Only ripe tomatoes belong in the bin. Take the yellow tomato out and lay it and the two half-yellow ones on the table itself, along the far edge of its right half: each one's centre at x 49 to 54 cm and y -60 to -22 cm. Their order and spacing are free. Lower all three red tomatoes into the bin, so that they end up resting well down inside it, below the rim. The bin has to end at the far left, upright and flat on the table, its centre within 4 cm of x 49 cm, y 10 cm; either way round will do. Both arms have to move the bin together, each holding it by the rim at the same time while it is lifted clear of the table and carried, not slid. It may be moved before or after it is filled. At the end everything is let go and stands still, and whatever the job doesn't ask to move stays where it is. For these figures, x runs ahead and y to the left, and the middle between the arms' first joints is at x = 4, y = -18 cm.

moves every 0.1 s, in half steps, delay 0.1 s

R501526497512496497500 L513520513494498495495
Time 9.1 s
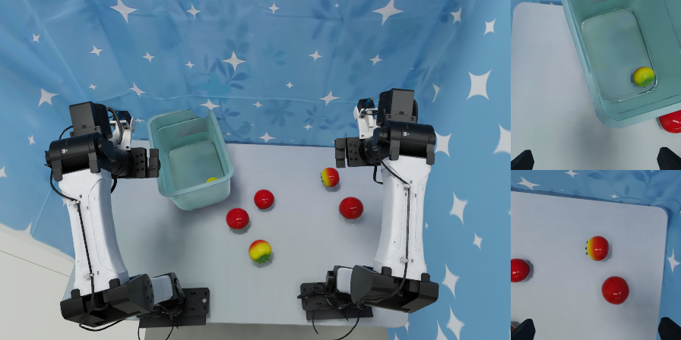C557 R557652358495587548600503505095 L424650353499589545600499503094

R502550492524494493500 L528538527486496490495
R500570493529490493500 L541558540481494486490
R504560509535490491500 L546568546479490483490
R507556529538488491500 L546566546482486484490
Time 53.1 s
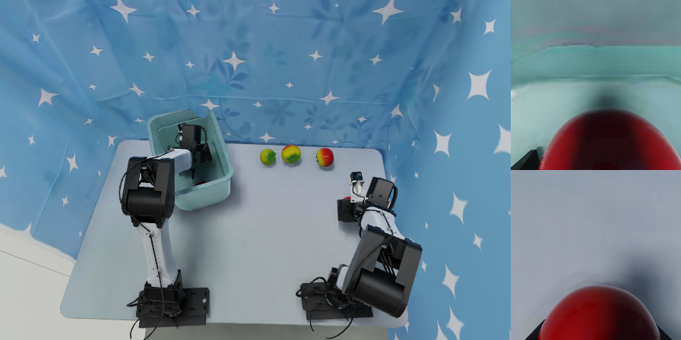C557 R570723355496586551600502504068 L435724411479581555595503532086

R492462496503500498500 L515448514516502499500
R484424494508500497500 L516426502518502498500
R456402499506500498500 L515402480515502497500
R431390516511498502500 L522380468515502497500
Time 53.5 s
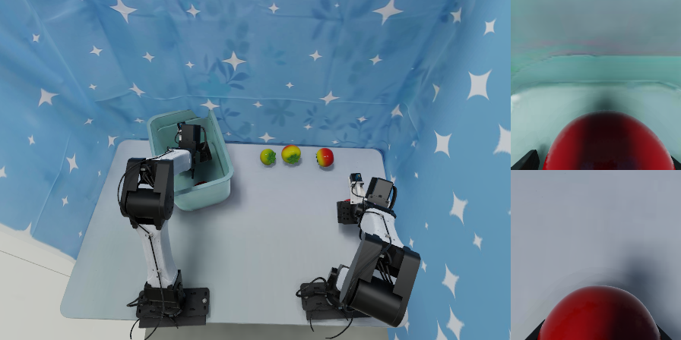C557 R569719352498588548600500503068 L435720411479579558595501532086

R419418519504500507500 L524380464509502499500
R422446510498504508500 L522394458
R444466507497508509500 L515430461
R450460515503510508500 L509434467490500500500
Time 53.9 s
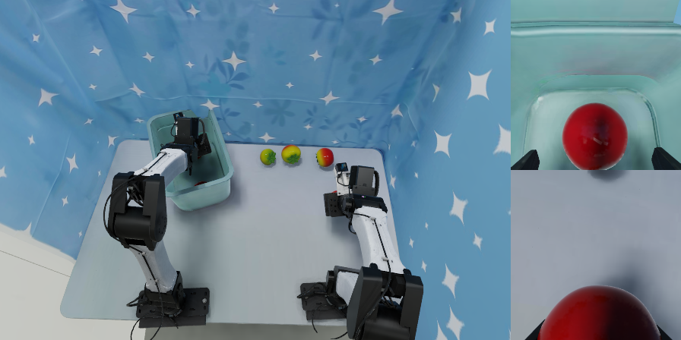C557 R556709353496589546600500509068 L438702407481574564595498530086

R448450523509510506500 L506420474488502501500
R450448529512508507500 L508416483493502500500
R446446532513508508500 L499402481496504501500
R444446531512508507500 L491402477491506501500
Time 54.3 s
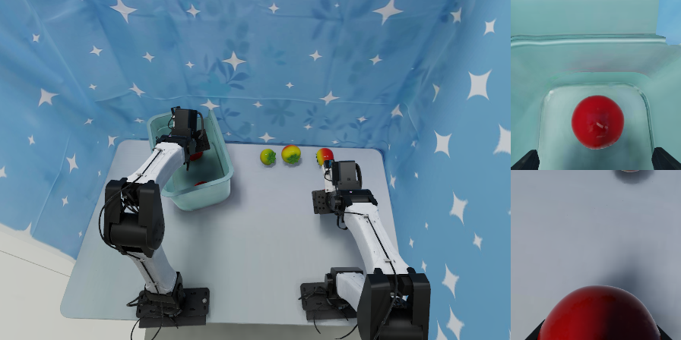C557 R548706353496590544600500509068 L438695404480577560595500530086

R448450530512506507500 L490418478491508501500
R439444532513506508500 L475424478490512500500
R434442531513508508500 L456432472487514499500
R422436534513506508500 L445428472487514499500
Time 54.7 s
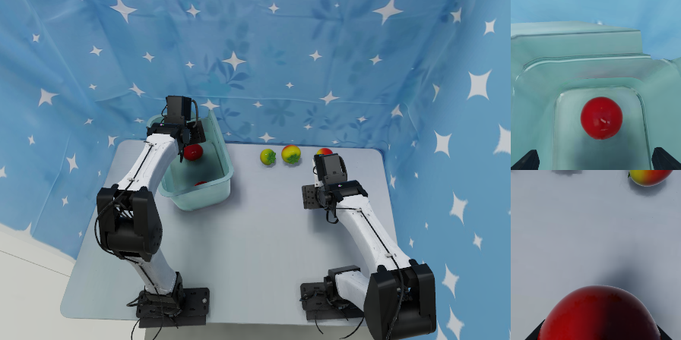C557 R541702355496590544600500508068 L437684403481578559596502528086

R414436534514506510500 L444436475489516498500
R419438533511510509500 L450452473491518497500
R419438531511510509500 L454466471489520495500
R419438531511510509500 L455468473491518494500
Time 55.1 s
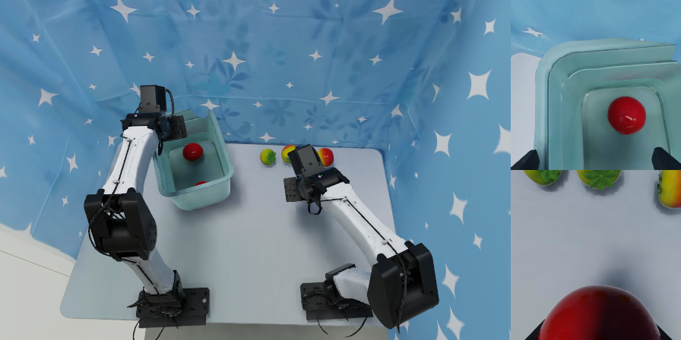C557 R526695359496590544599499510068 L424676401482582554597504525086

R418438529511508509500 L455462477496518493500
R418440529510508510500 L456460482498518494500
R417440527510508510500 L456466482497518495500
R416442526510508510500 L456468482497520495500
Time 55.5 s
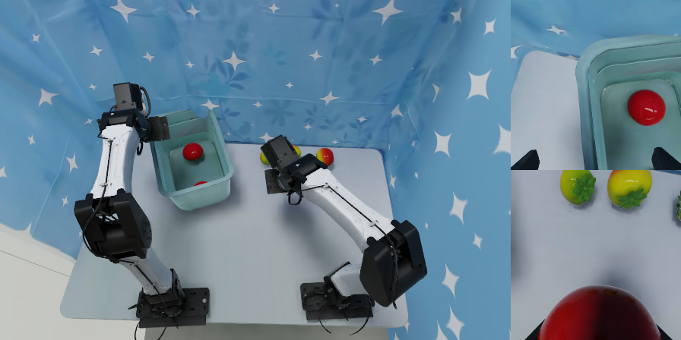C557 R513689362496589545599499510068 L413673397485584552598504521086

R418442525510506510500 L457474483497520495500
R416444523508506512500 L464484486496518493500
R416444523508506512500 L471492489494516492500
R415446521507506510500 L477494491494516492500
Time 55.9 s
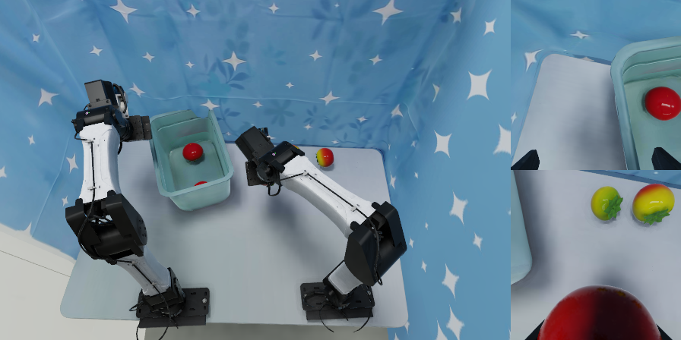C557 R500683366496589546599499510068 L403669395487584552598504517086

R414450522507506510500 L480492492497516492500
R414454522507506510500 L480490492498514494500
R415456521506506508500 L480490492498514494500
R414464520504504509500 L484490494498512494500
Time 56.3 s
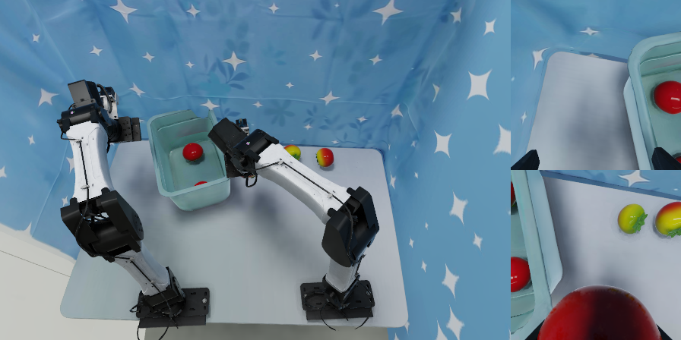C557 R488678369495588547599500510068 L398668393490585551599503514086

R411472519504504509500 L486490497498512494500
R415478517504504509500 L489492495497512492500
R414492520504504509500 L493492497500510493500
R415500521504504509500 L497494495500508493500
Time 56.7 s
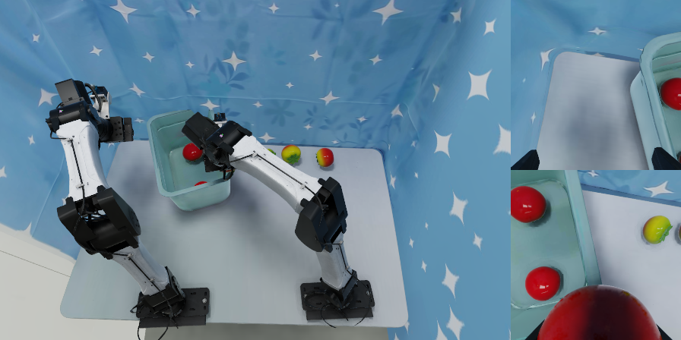C557 R472676373495588547599500510068 L393667392491586550599504511086

R418508525506504508500 L501494497500508493500
R423520526506502508500 L501488497500508493500
R429530527504502509500 L497486499501508494500
R433534529504502509500 L498484497501508494500
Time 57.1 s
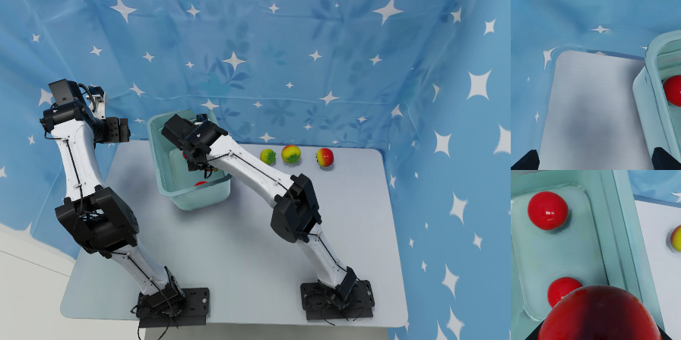C557 R460682376495588547599500511068 L391666391492586550599503510086

R437540535505502511500 L501488497501508494500
R444546535506502513500 L504492499501506494500
R450550536506502513500 L507494500501506494500
R449552539509502513500 L508494502503506493500
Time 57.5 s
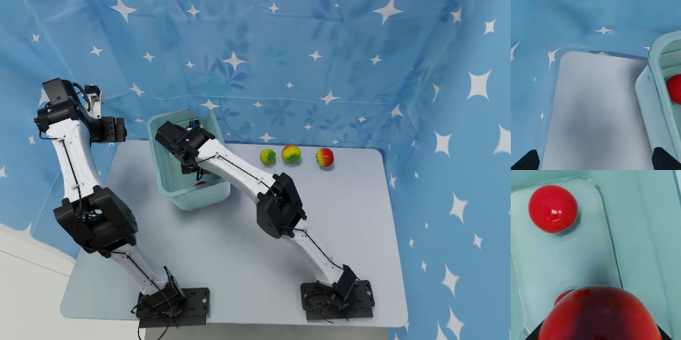C557 R453692380497589546599499510068 L389665391492586550600504509086

R452560543509504513500 L508494502503506493500
R454564543509504513500 L508494502503504493500
R460566544509506513500 L508494502501504494500
R465562541508506512500 L507496503501504494500
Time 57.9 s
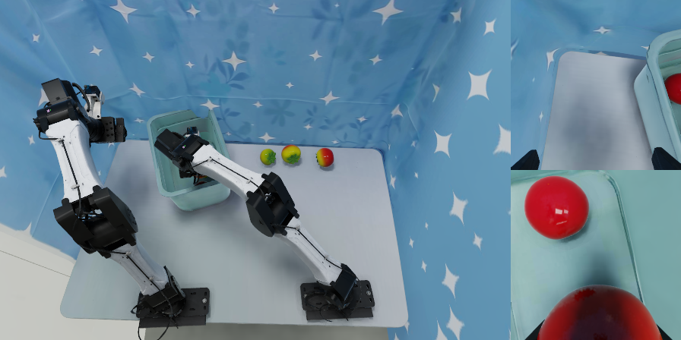C557 R449705384497589546599498510068 L390665390493586551600503508086

R470556537508506512500 L506496501
R475534531508506512500
R480520531509506513500
R483516528508506512500
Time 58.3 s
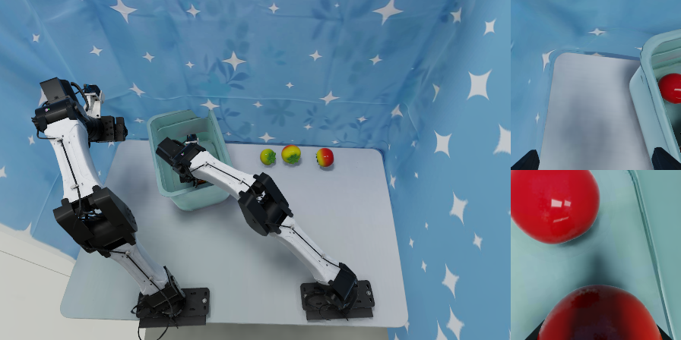C557 R446715386497589546600498510068 L391664391496586551600501507086

R485520527507506510500
R487522523506506508500
R486512522505506511500
R484502523506504513500
